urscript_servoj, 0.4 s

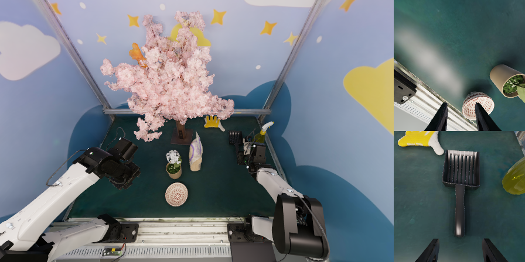R joints -6 77 36 -3 -4 -4, 358 -328 97, 72 0 -70, 0 -100 1, 54. L joints -27 69 66 -79 -1 -82, 183 216 184, 14 -5 -99, 81 -57 14, 35. Camera -45 -55 805, 63 -1 -78, 0 -100 1
servoj([-0.1022, 1.3454, 0.6203, -0.0438, -0.0714, -0.0773]) # right
rq_move(105) # right
servoj([-0.4748, 1.1969, 1.1473, -1.3776, -0.0174, -1.4236]) # left
rq_move(158) # left

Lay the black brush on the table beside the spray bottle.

halt
